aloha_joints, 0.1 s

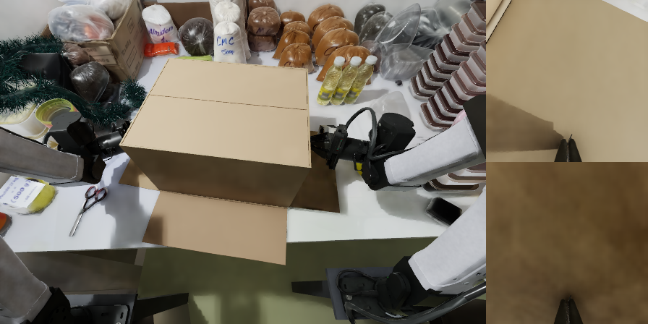R joints -3 111 31 66 -74 102, 350 -201 120, 36 93 -6, -42 11 -90, 0. L joints 6 123 50 60 69 -101, 431 185 103, 40 -91 -8, 38 8 92, 0. Camera 45 -21 542, 51 -4 -86, -8 -100 -1
[0.105, 2.146, 0.868, 1.055, 1.198, -1.757, 0.00, -0.051, 1.939, 0.545, 1.146, -1.297, 1.783, 0.00]

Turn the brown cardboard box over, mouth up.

[0.073, 2.107, 0.819, 1.050, 1.321, -1.774, 0.00, -0.018, 1.989, 0.594, 1.143, -1.345, 1.792, 0.00]
